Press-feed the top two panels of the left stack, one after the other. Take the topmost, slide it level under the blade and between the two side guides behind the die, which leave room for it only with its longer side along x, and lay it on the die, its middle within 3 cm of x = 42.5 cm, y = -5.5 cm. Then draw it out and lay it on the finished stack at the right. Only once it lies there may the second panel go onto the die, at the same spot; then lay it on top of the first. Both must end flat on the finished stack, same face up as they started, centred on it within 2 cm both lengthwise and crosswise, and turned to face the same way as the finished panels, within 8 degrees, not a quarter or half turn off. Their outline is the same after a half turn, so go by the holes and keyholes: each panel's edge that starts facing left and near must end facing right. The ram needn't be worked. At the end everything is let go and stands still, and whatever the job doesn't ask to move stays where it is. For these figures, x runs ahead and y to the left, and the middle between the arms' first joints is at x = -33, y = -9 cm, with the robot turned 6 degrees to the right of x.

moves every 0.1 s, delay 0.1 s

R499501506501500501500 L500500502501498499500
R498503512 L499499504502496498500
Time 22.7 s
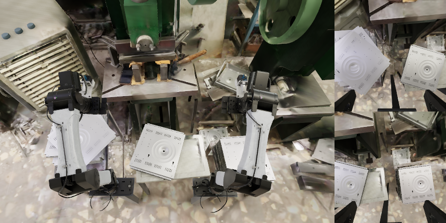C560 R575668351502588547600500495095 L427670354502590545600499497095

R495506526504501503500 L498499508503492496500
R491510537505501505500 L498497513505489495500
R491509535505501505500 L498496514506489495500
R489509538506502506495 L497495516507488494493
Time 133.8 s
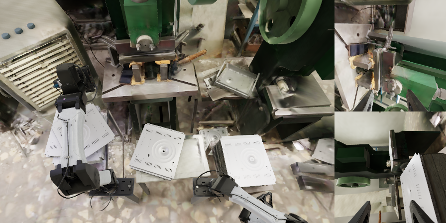C560 R637768275569506572495600496056 L419653391493540591492409540047

R499498501
R498500502
R498501502
R498501502
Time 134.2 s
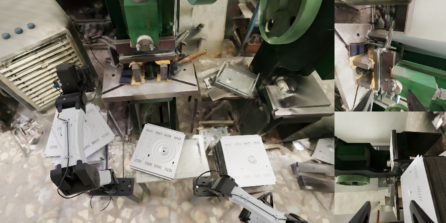C560 R637767275568505573497600495056 L419653391493540591492409540047

R498501501
R498502501
R499502501
R499502501
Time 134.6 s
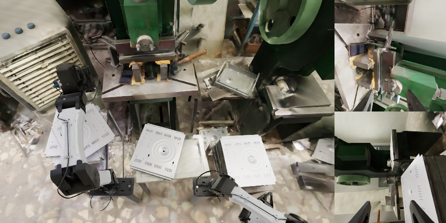C560 R637767275568505573497600496056 L419653391493540591492409540047

hold
hold
hold
hold
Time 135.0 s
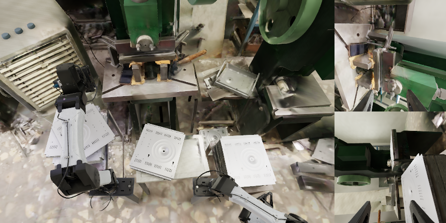C560 R637767275568505573496600497056 L419653391493540591492409540047

hold
hold
hold
hold
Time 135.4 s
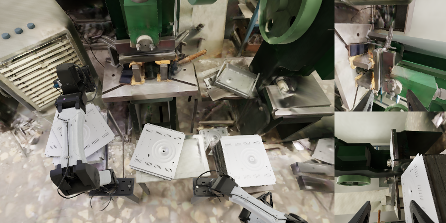C560 R637767275568505573496600496056 L419653391493540591492409540047

hold
hold
hold
hold
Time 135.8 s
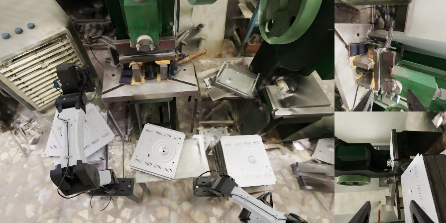C560 R637767275568505573496600496056 L419653391493540591492409540047

done
